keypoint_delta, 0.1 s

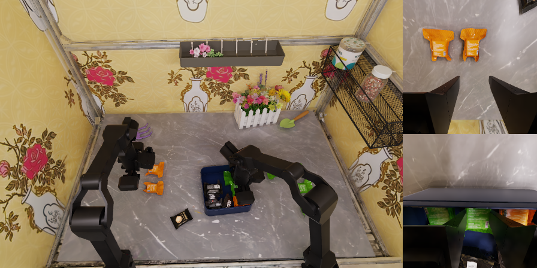R 138 880 431, 0 100 3, 12 3 -99, 30. L -254 773 433, 0 100 0, 3 0 -100, 44. Camera 898, -1 78 63, 100 1 0

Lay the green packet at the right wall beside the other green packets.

R500490500500500494499499503 L500500500500500505500500496
